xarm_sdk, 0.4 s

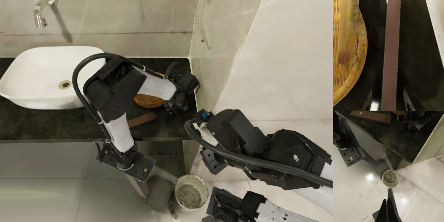R 80 -33 214, 27 45 -85, 86 -50 0, 0. L 329 154 28, 48 16 -86, 26 -96 -3, 44. Camera -146 -15 705, 51 24 -83, 41 -91 0
right.set_servo_cartesian([79.6, -32.8, 214.2, 179.7, -31.4, 59.9])
right.set_gripper_position(0)
left.set_servo_cartesian([329.4, 153.9, 28.0, -177.9, -30.4, 14.1])
left.set_gripper_position(404)

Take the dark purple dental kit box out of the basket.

right.set_servo_cartesian([79.6, -33.0, 214.2, 179.7, -31.4, 59.9])
left.set_servo_cartesian([335.8, 148.0, 26.1, -179.3, -29.1, 13.4])
left.set_gripper_position(410)
